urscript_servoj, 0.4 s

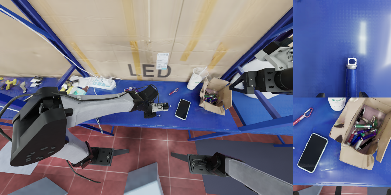R joints -13 76 98 -85 -7 -13, 271 -350 299, 46 2 -89, 2 -100 -2, 92. L joints -47 107 67 -26 15 34, 254 -23 33, 7 -45 -89, -100 -9 -4, 37. Camera 56 1 550, 52 6 -85, 6 -100 -3
servoj([-0.2284, 1.3242, 1.7069, -1.4830, -0.1170, -0.2201]) # right
rq_move(0) # right
servoj([-0.8240, 1.8692, 1.1728, -0.4561, 0.2616, 0.6004]) # left
rq_move(153) # left

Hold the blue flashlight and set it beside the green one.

servoj([-0.8330, 1.9274, 1.2019, -0.5005, 0.2718, 0.6173]) # left
rq_move(156) # left
